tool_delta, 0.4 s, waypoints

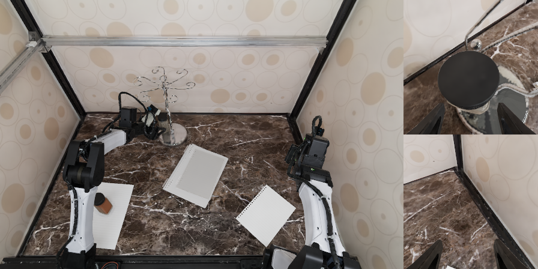R 378 664 462, 38 60 71, 88 0 -48, 65. L -194 808 719, 61 51 60, 70 0 -71, 68. Camera 886, 1 77 64, 100 -1 0

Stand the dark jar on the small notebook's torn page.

R500500500500500500501 L513497522500499498500
